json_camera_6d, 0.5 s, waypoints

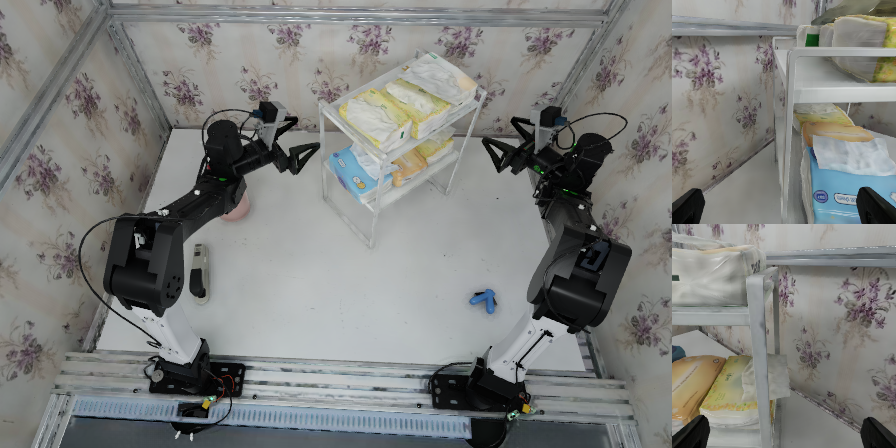R 367 -204 872, -62 -66 42, 79 -53 33, 93. L -72 -201 876, 84 -46 29, 54 71 -45, 93. Camera 917, 0 -53 -85
{"right": {"position": [0.367, -0.204, 0.872], "rotation": [-0.005, -0.533, -0.846, 0.786, -0.525, 0.327], "gripper": 0.093}, "left": {"position": [-0.072, -0.201, 0.876], "rotation": [-0.001, -0.540, -0.842, 0.544, 0.706, -0.453], "gripper": 0.093}}

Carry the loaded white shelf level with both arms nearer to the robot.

{"right": {"position": [0.317, -0.229, 0.891], "rotation": [-0.009, -0.531, -0.847, 0.795, -0.518, 0.316], "gripper": 0.040}, "left": {"position": [-0.031, -0.218, 0.885], "rotation": [0.005, -0.538, -0.843, 0.536, 0.713, -0.452], "gripper": 0.040}}
